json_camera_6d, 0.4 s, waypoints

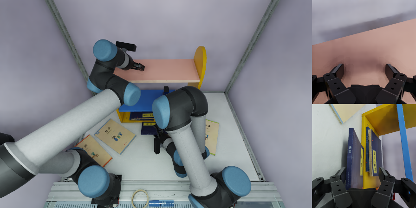R -3 178 925, -47 -31 83, -1 -94 -35, 62. L -117 -202 776, 24 -4 97, 94 25 -22, 78. Camera 898, -1 -64 -77
{"right": {"position": [-0.003, 0.178, 0.925], "rotation": [-0.884, 0.174, -0.434, -0.011, -0.935, -0.354], "gripper": 0.062}, "left": {"position": [-0.117, -0.202, 0.776], "rotation": [0.235, -0.967, -0.093, 0.943, 0.251, -0.221], "gripper": 0.078}}

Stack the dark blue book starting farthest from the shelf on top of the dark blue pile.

{"right": {"position": [0.004, 0.179, 0.931], "rotation": [-0.884, 0.188, -0.429, -0.010, -0.924, -0.383], "gripper": 0.062}, "left": {"position": [-0.117, -0.194, 0.782], "rotation": [0.246, -0.967, -0.072, 0.941, 0.256, -0.221], "gripper": 0.078}}
